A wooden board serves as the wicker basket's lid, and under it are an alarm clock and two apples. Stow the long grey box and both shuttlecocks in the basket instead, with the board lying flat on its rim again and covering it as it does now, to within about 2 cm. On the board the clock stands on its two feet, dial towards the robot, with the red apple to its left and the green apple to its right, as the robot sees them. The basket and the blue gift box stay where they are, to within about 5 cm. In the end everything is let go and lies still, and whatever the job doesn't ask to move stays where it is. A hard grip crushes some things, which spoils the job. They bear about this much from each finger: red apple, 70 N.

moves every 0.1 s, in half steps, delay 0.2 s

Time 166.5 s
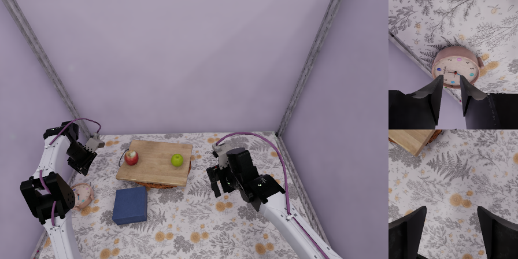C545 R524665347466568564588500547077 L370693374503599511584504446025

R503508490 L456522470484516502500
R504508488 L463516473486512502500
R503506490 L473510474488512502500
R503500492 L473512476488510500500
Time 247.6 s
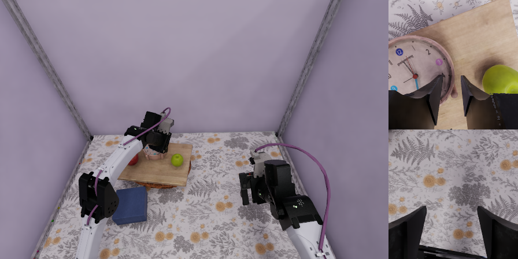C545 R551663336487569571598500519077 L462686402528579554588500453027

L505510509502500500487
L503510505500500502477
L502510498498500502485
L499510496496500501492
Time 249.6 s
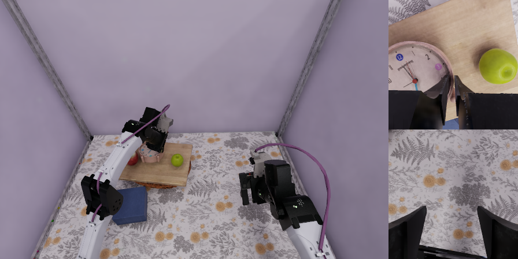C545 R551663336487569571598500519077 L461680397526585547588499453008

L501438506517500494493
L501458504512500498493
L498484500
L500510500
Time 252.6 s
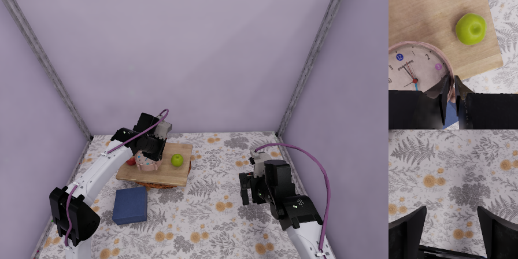C545 R551663336487569571598500519077 L463670375526583549588500453008

L513460437515492492493
L514466425515492494493
L508466439513490494493
L518470440513492492493
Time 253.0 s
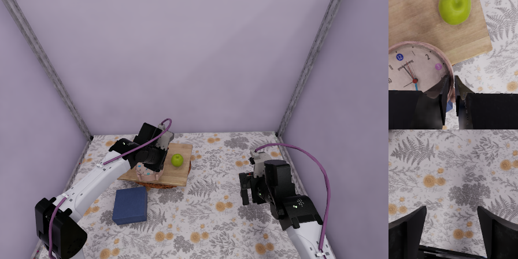C545 R551663336487569571598500519077 L465671363525583549588501453008

L520480442513490492493
L521496434513490494493
L513492451511490493493
L523494453511490491493
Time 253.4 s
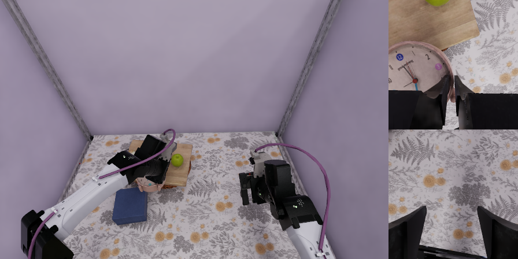C545 R551663336487569571598500519077 L468672353526583550588501453008

L526496457513488492493
L527510449513488494493
L520502458511490493493
L526504459511490491493
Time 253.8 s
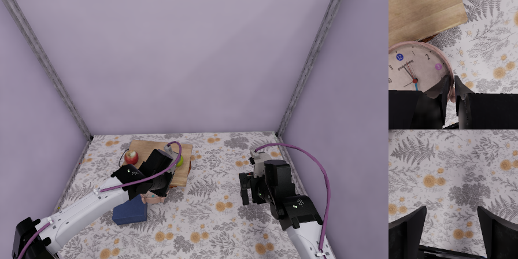C545 R551663336487569571598500519077 L473677342525583551588502453008

L528504461511488491493
L530512456513486492493
L523506463511488493493
L523512465511488491493
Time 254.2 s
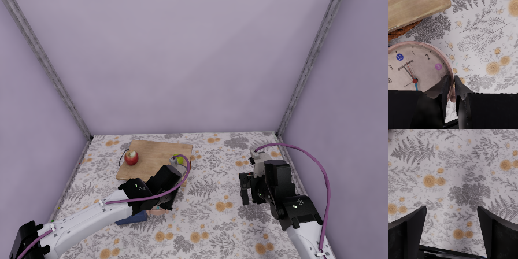C545 R551663336487569571598500519077 L478683333524582551588503453008

L520518470511486491493
L518526470511484491493
L516542474509488493493
L514554486509490493493
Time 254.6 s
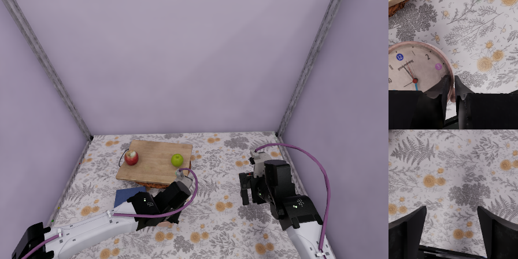C545 R551663336487569571598500519077 L482688326524582552589503454008

L506538503509488493493
L500548514509488495493
L502560516509490495493
L502550514508492497493
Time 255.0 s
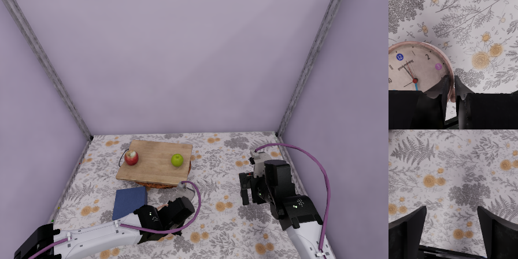C545 R551663336487569571598500519077 L484697321525581553589502455008

L498550512506494499493
L502538514508494497493
L504530517509494495493
L500532512508494497493
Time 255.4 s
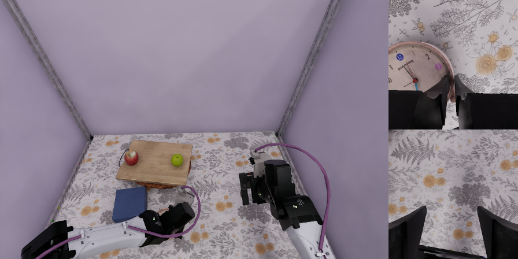C545 R551663336487569571598500519077 L484706321525581553590501455008

L498522512506494499493
L499510510506494499493
L495508505504496503493
L492508503
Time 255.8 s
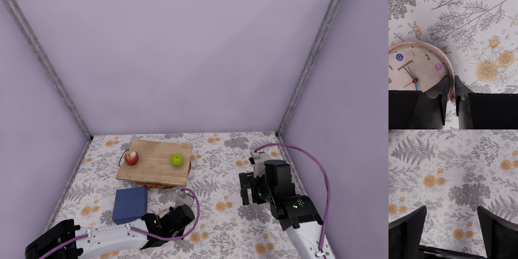C545 R551663336487569571598500519077 L485709322526579555590501456008

L490508503501496504517
L490508503501496504517
L490508503501496504515
L490510499
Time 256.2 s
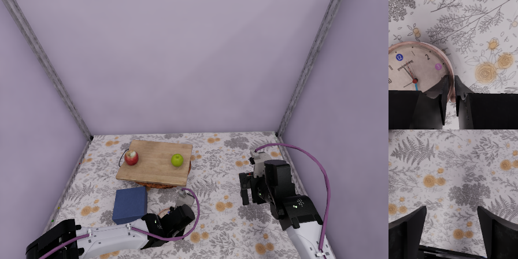C545 R551663336487569571598500519077 L486709323526578556590501457023

L492510497
L494506497
L494506497
L493490491
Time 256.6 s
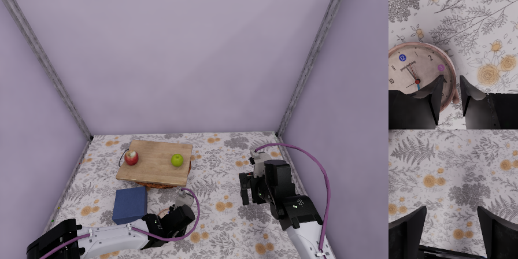C545 R551663336487569571598500519077 L485710323525578557591502458024

L492472485
L487454478
L483434473
L488432486495510503500
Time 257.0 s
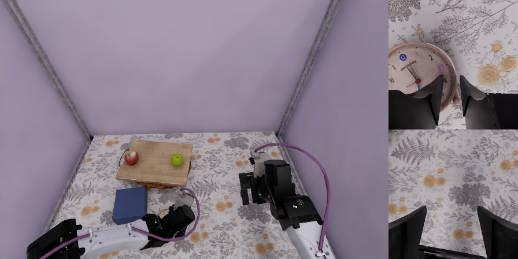C545 R551663336487569571598500519077 L484710322523579557591503458024

L495432503495518505500
L499442520491532509500
L495454524486542516500
L492460525483550520500
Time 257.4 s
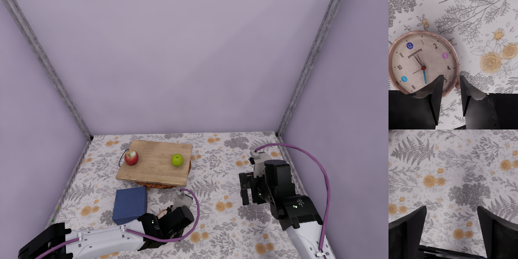C545 R551663336487569571598500519077 L482704321522581554589506455024

L493468519481556524500
L494478515478560525500
L490482513478562527500
L488482514476562525500
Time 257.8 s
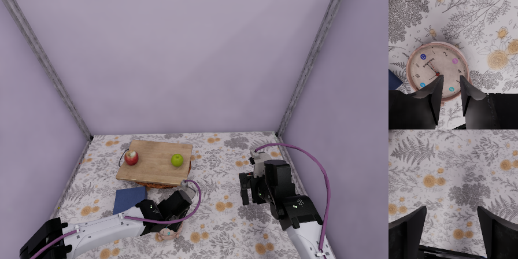C545 R551663336487569571598500519077 L480701326523587544578510439024

L488480514476562525500
L486482516477562523500
L484484514477562523500
L484486512477562523500
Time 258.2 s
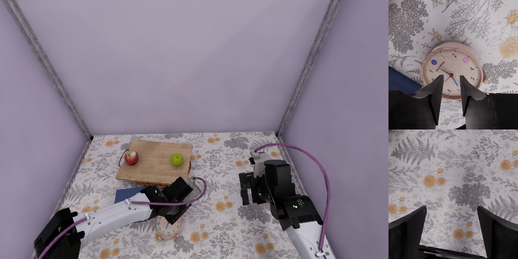C545 R551663336487569571598500519077 L478700331519593530561513422024

L484486512477560523500
L484488512475560523500
L482488512475558523500
L483486504480546515500
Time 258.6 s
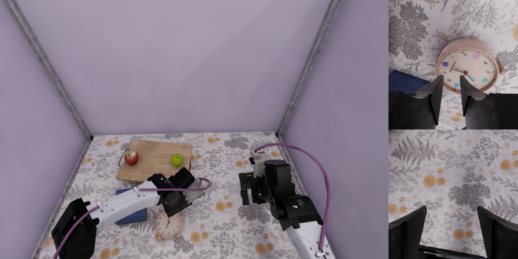C545 R551663336487569571598500519077 L476701335512598518538512408024

L484486500480542513500
L484484498480538511500
L491484505481536509500
L492486503483530506500
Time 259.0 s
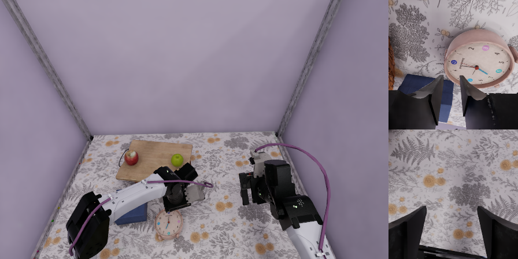C545 R551663336487569571598500519077 L474702337504599510520509402024

L490488501483528508500
L490486499483530508500
L494484503483530508500
L492486501485524504500
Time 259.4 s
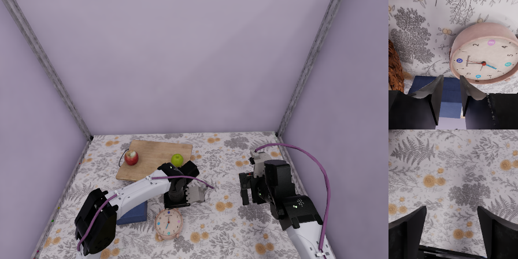C545 R551663336487569571598500519077 L473703339500600506509506401024

L490484497488516502500
L491482493488510498500
L495480493490508499500
L499480494492506497500
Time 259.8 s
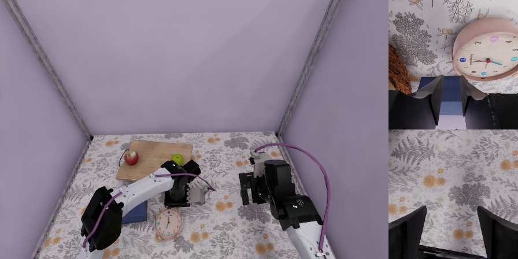C545 R551663336487569571598500519077 L473703340496600502500502400024

L501480494492504497500
L501484494493504495500
L499490494492502497500
L499496494494502497500
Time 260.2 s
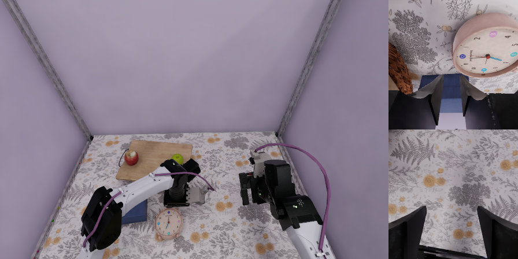C545 R551663336487569571598500519077 L473701341497600501498501400024

L501498494
L505500497
hold
hold
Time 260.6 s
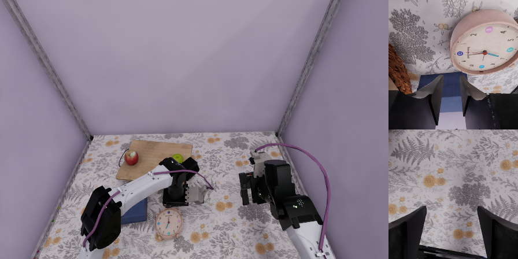C545 R551663336487569571598500519077 L472701340497600498498498400024

hold
L500518500502490500500
L500538500502482500500
L498548500502482500500
L496554497500482502500
L498552500500486502500
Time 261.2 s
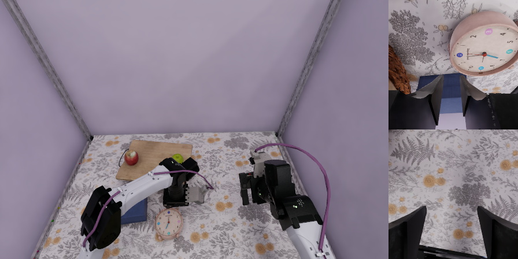C545 R551663336487569571598500519077 L472702340498600498499498400024

L500548502502490500500
L498548500500492502500
L496548499500492502500
L496538499500492502500
